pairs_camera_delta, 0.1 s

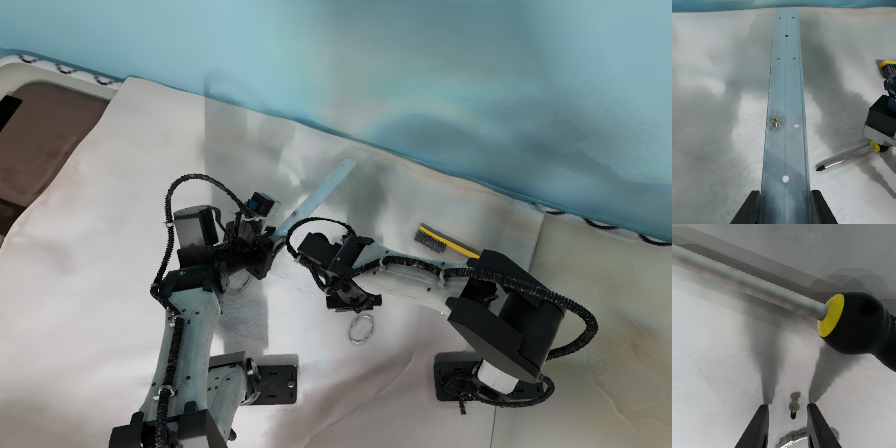R 34 157 853, 3 41 91, 100 -7 0, 25. L -112 23 797, 56 -29 78, 77 52 -36, 31. Camera 867, -1 -36 -93

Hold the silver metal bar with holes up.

R: position x=+3 y=+2 z=-5 rotation rx=+0.0 ry=+0.2 rz=+2.1 grip=+1 | L: position x=+0 y=+0 z=+0 grip=-31
